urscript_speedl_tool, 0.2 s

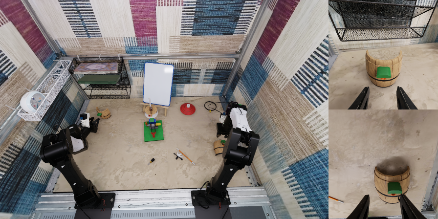R 349 805 430, -3 100 -7, 99 2 -11, 42. L -488 820 572, 21 17 96, 98 0 -21, 41. Camera 902, -1 78 62, 100 1 0

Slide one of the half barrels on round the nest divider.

speedl(in_tool([-0.004, 0.027, 0.009, -0.02, -0.12, 0.01]), a=5) # right
rq_move(140) # right
speedl(in_tool([0.000, 0.000, 0.000, 0.00, 0.00, 0.00]), a=5) # left
rq_move(141) # left
